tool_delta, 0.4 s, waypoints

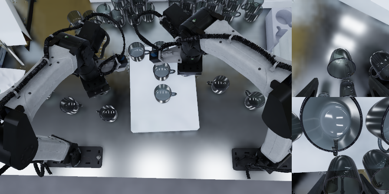R 77 744 294, -2 100 2, 2 -2 100, 52. L -212 771 256, -1 100 -2, 41 -1 -91, 82. Camera 851, -7 96 25, 100 7 0

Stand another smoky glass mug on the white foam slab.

R502493509502498497490 L500498496502501500501
